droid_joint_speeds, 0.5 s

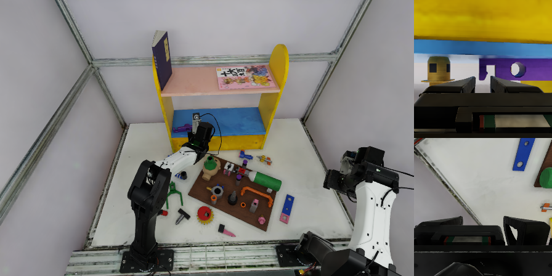R joints -32 61 67 -73 -1 -5, 190 -421 211, 34 -20 -92, 46 89 -2, 65. L joints -30 116 84 3 -35 -18, 529 103 183, 92 13 -37, -15 99 0, 18. Camera -118 62 877, 65 -1 -76, -3 -100 -2

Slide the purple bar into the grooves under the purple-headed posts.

[0.01, 0.01, 0.01, -0.01, 0.01, 0.01, 0.30, 0.04, 0.07, 0.08, 0.00, 0.07, 0.03, 0.82]
